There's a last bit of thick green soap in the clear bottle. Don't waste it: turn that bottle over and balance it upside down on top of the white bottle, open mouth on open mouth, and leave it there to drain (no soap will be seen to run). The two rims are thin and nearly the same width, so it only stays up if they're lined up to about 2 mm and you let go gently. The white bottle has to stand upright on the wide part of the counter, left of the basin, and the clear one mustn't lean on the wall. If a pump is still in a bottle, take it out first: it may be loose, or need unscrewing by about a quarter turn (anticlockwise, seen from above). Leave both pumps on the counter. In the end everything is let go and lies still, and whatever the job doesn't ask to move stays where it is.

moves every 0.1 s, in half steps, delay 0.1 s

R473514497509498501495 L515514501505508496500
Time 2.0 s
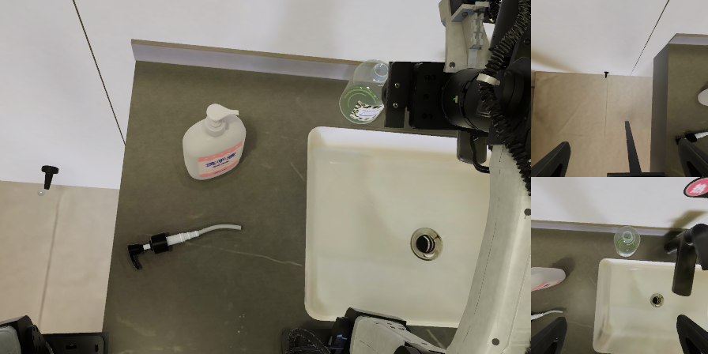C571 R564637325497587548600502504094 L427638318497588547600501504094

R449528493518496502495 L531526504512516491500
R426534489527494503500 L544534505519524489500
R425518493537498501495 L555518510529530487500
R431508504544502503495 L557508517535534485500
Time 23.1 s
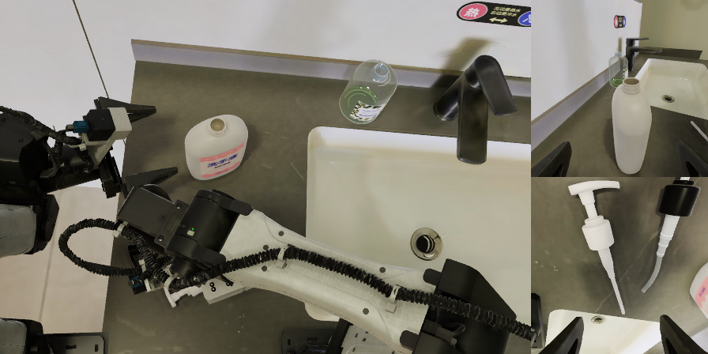C571 R510690287512598515467490594066 L487677324593510536537498407092

R542494563522546532500 L498478484461490480500
R537494565525546533500 L500480487456486480500
R533494562526546535505 L499478492455482476500
R532492563526546535505 L501478496452478475500
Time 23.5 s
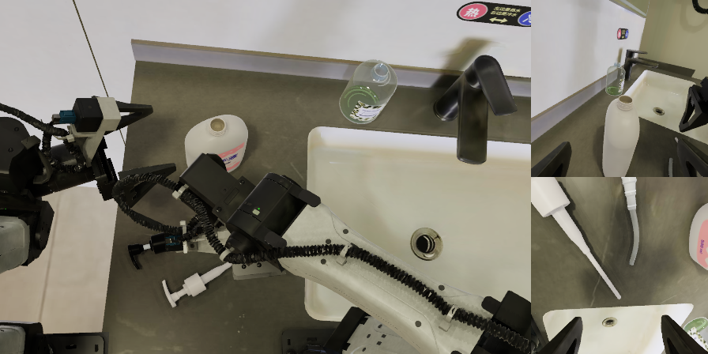C571 R520689294506598519491481598068 L486670322592506538539483409093

R529492562526546535500 L503482497449476472500
R527490562526544537500 L504480499448474470500
R525490563525544538500 L503482501447472471500
R523488564525544540500 L501486504444472469500
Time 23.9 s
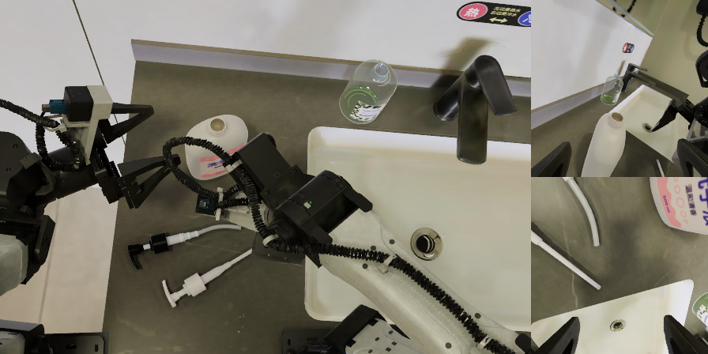C571 R528688302501596528516473595072 L488663321589501545542463417093

R522488565527544539506 L502490506444470469500
R522488565528544541506 L503496508441470468500
R522486566530544540505 L503500508442468470500
R523482568530544540500 L502500510442468470500
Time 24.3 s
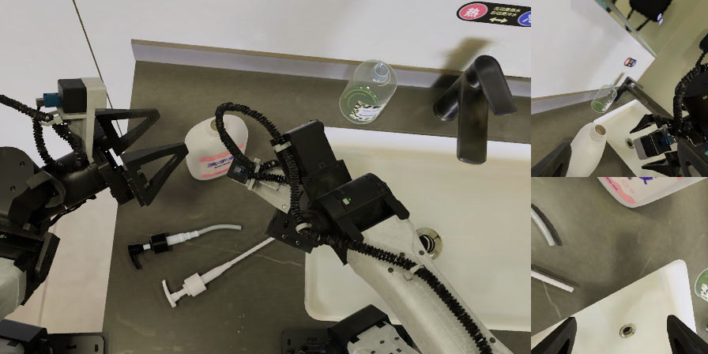C571 R535688308496594535541470586078 L490656319585499553542441431093

R522478571532544540500 L502498512445466471500
R524476572533544539500 L502494516447466471500
R527476573535544538500 L502484518448464470500
R529474574535546538500 L502476518452464469500
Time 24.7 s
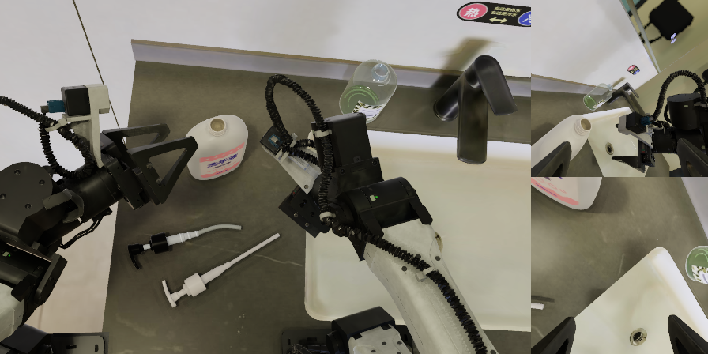C571 R542688315493590543564471571079 L493655317579503562539421453093

R530472576537546537506 L504474516453464470500
R531468580537546537506 L504476516455464470500
R536470581537546537505 L506478515455462470500
R538470582537546537500 L505480513455462470500
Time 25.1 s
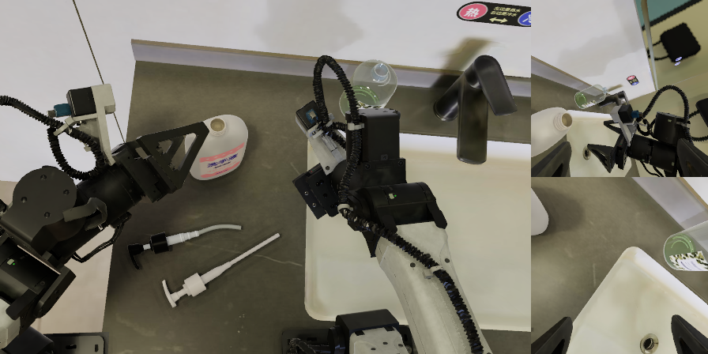C571 R548687322493585553582475551085 L497650317572507569532408476093

R543474582536546536500 L507480512455462470500
R544472584536544536500 L505478513457460471500
R545470583536544534505 L507484512460462472500
R542468578534540530505 L507494512461466476500
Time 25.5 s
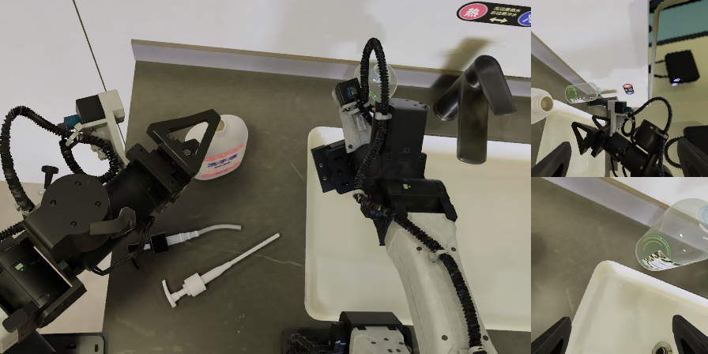C571 R555687330496579561594483528088 L501645315564512576520402499093

R536466570535534526500 L503502514465468481500
R532462565534528522500 L501502515471472485500
R530460559532522518500 L500500513478476487500
R526462554529518515500 L500502513483480489500
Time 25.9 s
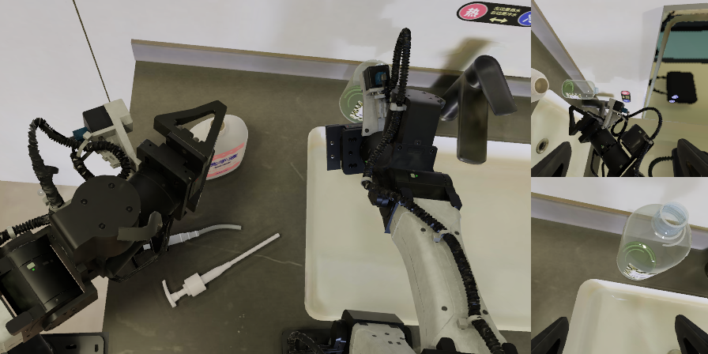C571 R560687336499576565599492511091 L504644315558518580509402516093

R523460551528516511500 L502502510486484492500
R520458550529514511500 L503500509487486494500
R523454551529514509500 L505496509489486493500
R525452551531514508500 L507496506489488493500
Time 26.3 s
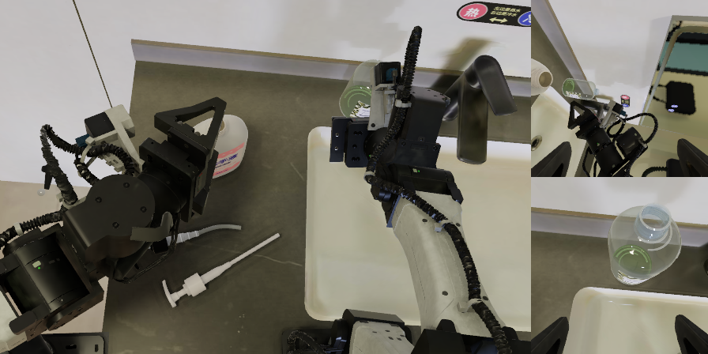C571 R562688339500575566600496505091 L504644315554522581504403523093

R524452549529514509500 L507498506492488495500
R519450546528510507500 L503500508495490498500
R516450543527508505500 L502500510497490499500
R513450542527506503500 L500500511498492501500
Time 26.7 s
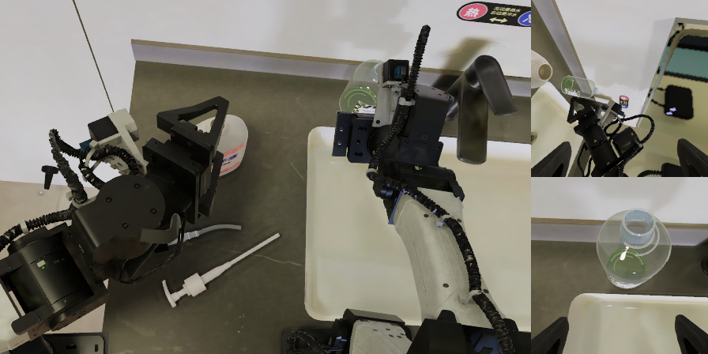C571 R564689340501574567600499500091 L505644315553523582501404527093

R513452540526504501500 L501498508500494500500
R514452539526504501500 L501498508
R514452539526504501500 L502498506
R511456536524502502500 L501496504
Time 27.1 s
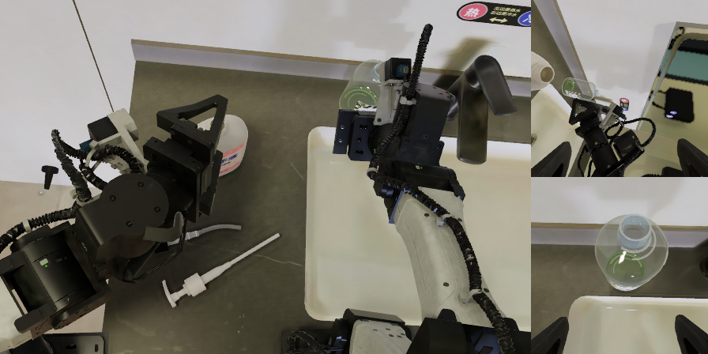C571 R564688341501573569600499499091 L505644316551524582501404528093

R507464530522502501500 L501494504
R501474521515500499500 L501494502
R500484513510500498500
R500490506
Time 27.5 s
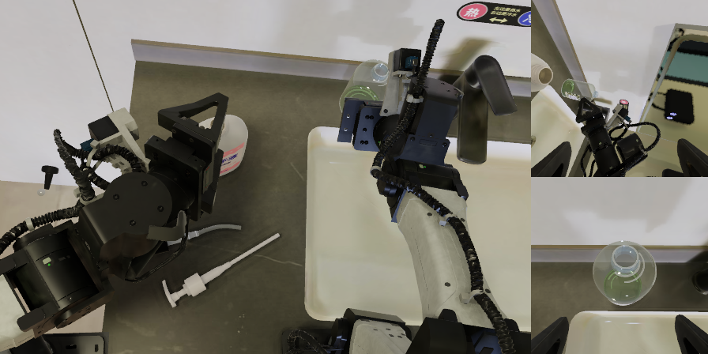C571 R565683345502567574600500497091 L505644316550524583501404527093

R499496503
hold
hold
R499502496
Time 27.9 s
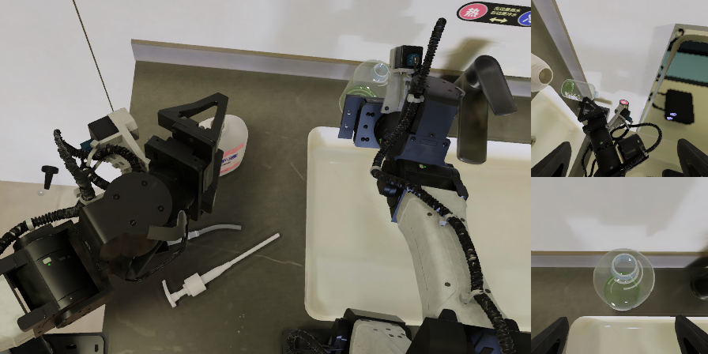C571 R566682346502565576600500497091 L505644316550524583501404527093

R499502496
R499502496
R499502496
R499502496
R499502496
R501502496
R504518522
R505532549
R506544570
R509540578
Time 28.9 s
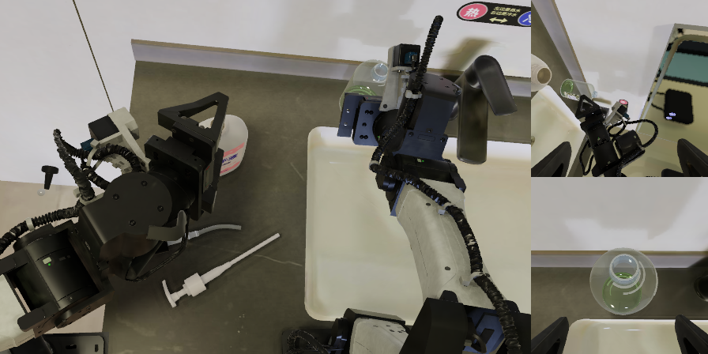C571 R566686348502567574600500497091 L505644316550524583500404527093

R509526576508500499500
R506512562510500498500
R503506548510500498500
R502500533508502499500
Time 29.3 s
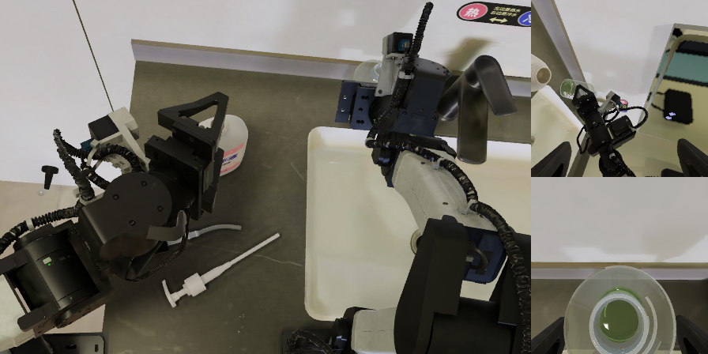C571 R567693357502568573600500497091 L505644316550523583500404527093

R500500528506500500500
R499500522
R500500517
R498502513502500499460
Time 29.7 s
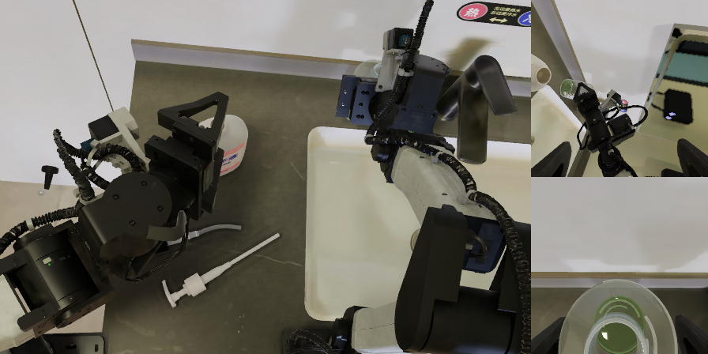C571 R567693359502566575600500497091 L505644316550523583500404527093

R498502513502500499460
R497504510502500499460
R498504505499500498460
R498504501499500498460
